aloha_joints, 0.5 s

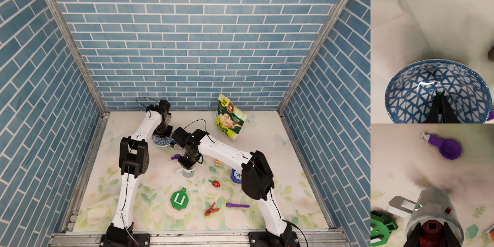R joints 48 128 112 -66 0 -1, 314 43 83, 9 11 -99, 75 -66 -1, 28. L joints -15 142 131 -72 0 1, 494 170 54, 12 -4 -99, -28 -96 1, 6. Camera -112 71 916, 63 -2 -77, -2 -100 1
[-0.260, 2.481, 2.290, -1.249, 0.007, 0.019, 0.07, 0.837, 2.230, 1.962, -1.160, 0.006, -0.012, 0.31]

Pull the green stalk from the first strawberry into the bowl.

[-0.259, 2.468, 2.288, -1.245, -0.003, 0.007, 0.03, 0.832, 2.222, 1.972, -1.171, 0.008, -0.005, 0.29]
